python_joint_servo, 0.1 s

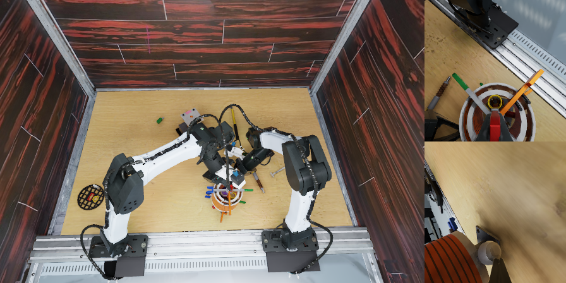R joints 16 112 65 -58 -47 -22, 234 -112 49, -38 66 -66, 35 -56 -76, 0. L joints -53 116 102 -70 43 82, 157 -87 167, -50 -47 -73, -69 73 0, 8. Camera -108 -8 936, 50 -3 -86, -3 -100 1
right.servo_j([0.279, 1.952, 1.127, -1.014, -0.828, -0.391])
right.gripper.move(0.000)
left.servo_j([-0.918, 2.019, 1.780, -1.224, 0.751, 1.427])
left.gripper.move(0.008)

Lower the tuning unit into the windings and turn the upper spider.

right.servo_j([0.291, 1.976, 1.143, -1.012, -0.841, -0.369])
left.servo_j([-0.917, 2.015, 1.788, -1.214, 0.768, 1.427])
left.gripper.move(0.000)
